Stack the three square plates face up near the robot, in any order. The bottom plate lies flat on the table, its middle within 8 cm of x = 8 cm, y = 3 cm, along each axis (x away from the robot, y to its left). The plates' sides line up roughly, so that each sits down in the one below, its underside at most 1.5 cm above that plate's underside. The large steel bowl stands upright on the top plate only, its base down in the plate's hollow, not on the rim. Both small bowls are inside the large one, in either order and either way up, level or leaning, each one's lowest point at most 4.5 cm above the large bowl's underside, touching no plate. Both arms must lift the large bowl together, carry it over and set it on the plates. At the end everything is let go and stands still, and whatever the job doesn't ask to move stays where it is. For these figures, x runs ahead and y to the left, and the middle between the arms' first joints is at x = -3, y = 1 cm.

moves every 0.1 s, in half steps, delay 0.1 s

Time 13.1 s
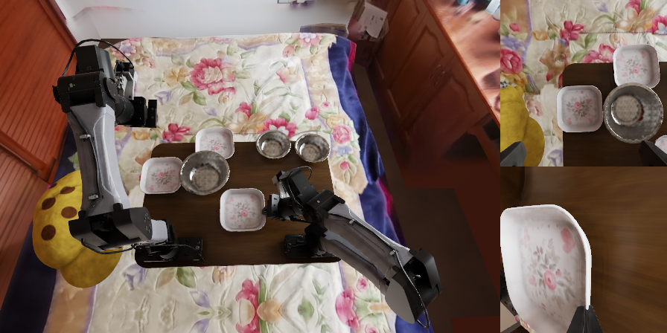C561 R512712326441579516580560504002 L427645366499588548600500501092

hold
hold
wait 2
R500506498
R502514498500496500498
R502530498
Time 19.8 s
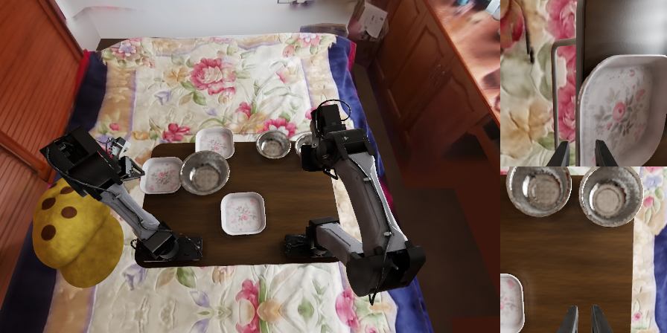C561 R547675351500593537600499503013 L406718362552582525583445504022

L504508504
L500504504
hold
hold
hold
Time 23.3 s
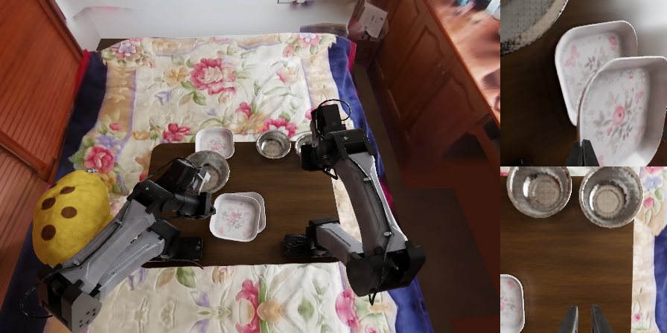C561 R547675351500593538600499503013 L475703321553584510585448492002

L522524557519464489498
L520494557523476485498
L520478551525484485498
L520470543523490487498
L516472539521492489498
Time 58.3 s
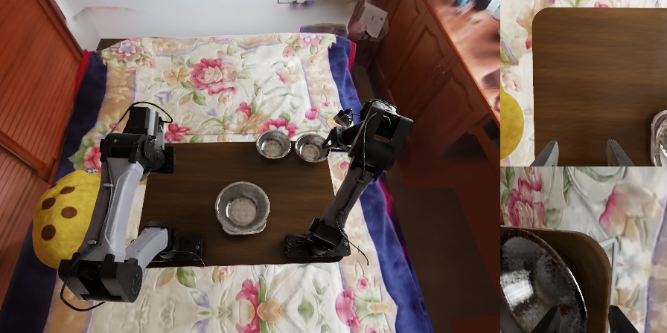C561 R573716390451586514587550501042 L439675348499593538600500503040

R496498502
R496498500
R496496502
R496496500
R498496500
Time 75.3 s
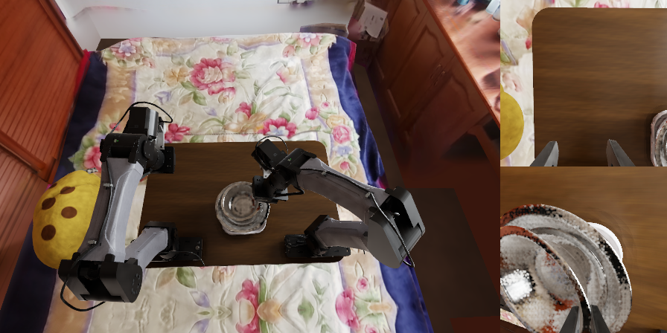C561 R508702332466594501594534503010 L439675348499592538600500503040

R511526488494500496490
R511526488492500494490
R511526488492498494490
R508520490494500496490
R506512492
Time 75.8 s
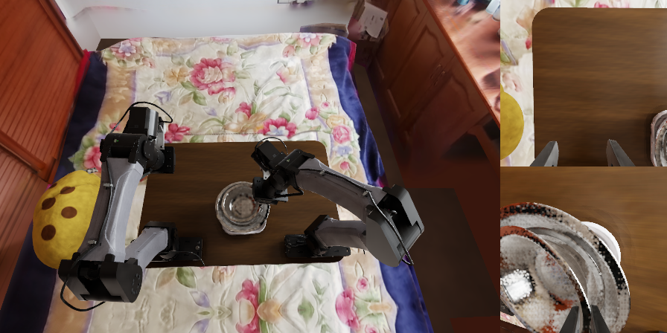C561 R509704331468595499595532502010 L439675348499592538600500503040

R502504496
hold
hold
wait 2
R502494500500498500514
R504490500500498500510
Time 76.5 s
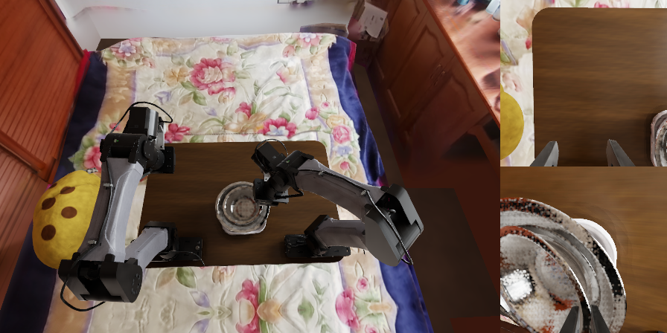C561 R509705331469595498595531502012 L439675348499592538600500503040

R508468500500498500508
R512444501
R526416509506500496500
R541398514510500492500
R579408526517502481500
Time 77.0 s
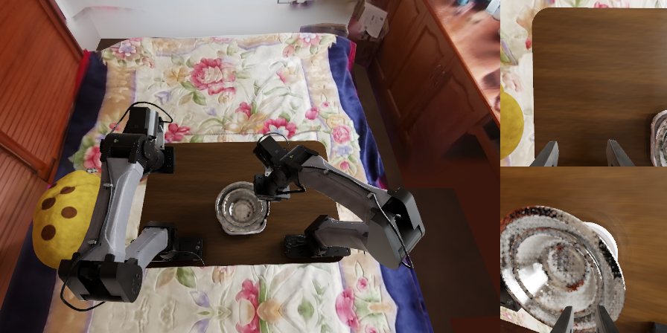C561 R510695334466594502594534502020 L439675348499592538600500503040

R613422535523502471500
R638436544530502459500
R648440549536500456500
R644440550536496454500
R638442550536496454500
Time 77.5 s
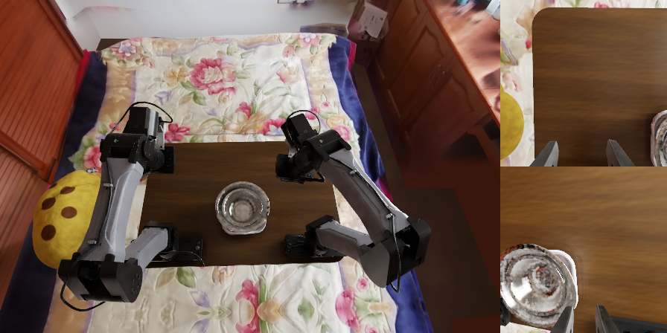C561 R529683344480596522598521499020 L439675348499592538600500503040

R604452539528492461500
R579460528521490469500
R545472514513490479500
R526476507511492484500
R514478505508494490500
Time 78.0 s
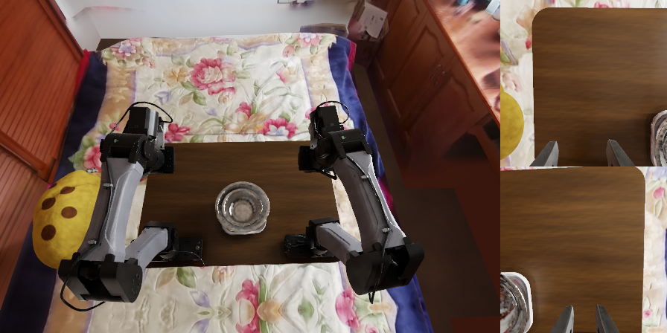C561 R545678350496594534600504501020 L439675348499592538600500503040

R510478504508496492500
R510480504506498494500
R508480504506498494500
R508482504506500496500
R506490500
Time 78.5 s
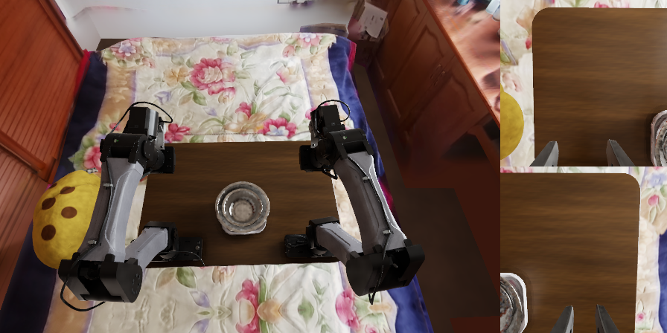C561 R546675351498593537600501503020 L439675348499592538600500503040

R504498498
hold
hold
hold
hold
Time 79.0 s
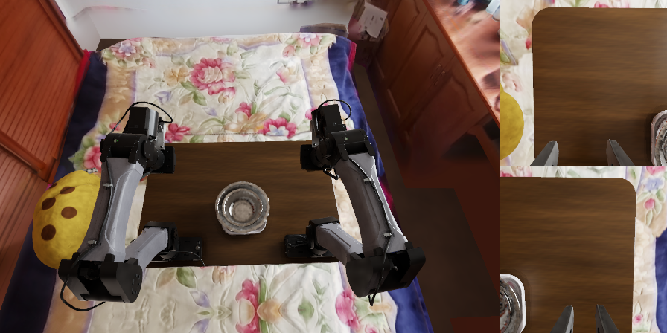C561 R547675351499592538600500503020 L439675348499592538600500503040

hold
hold
hold
hold
hold
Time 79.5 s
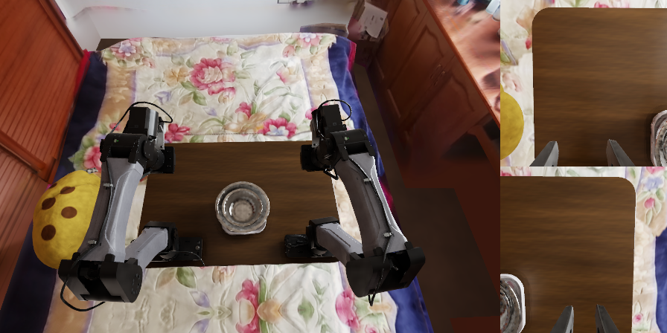C561 R547675351499593538600500503020 L439675348499592538600500503040

hold
hold
hold
hold
hold
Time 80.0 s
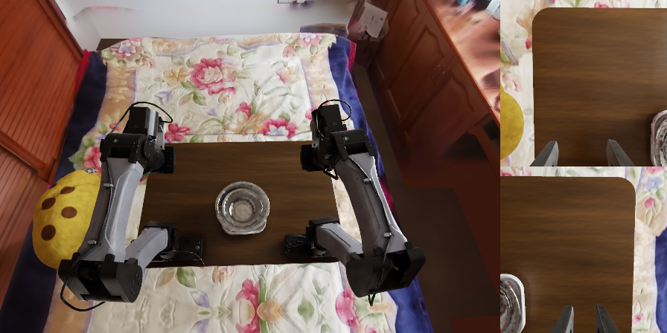C561 R547675351499593538600500503020 L439675348499592538600500503040

done
